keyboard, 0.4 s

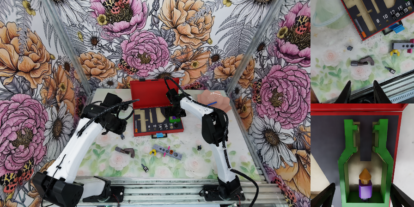R 134 826 591, -4 97 23, 99 1 12, 87. L -168 641 383, 13 94 31, 92 0 -39, 34. Camera 881, 1 76 65, 100 -1 0

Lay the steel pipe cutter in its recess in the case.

R> a21 r48 s5 i4 q4 j3 x1 L> d4 r49 w13 i4 l1 x1
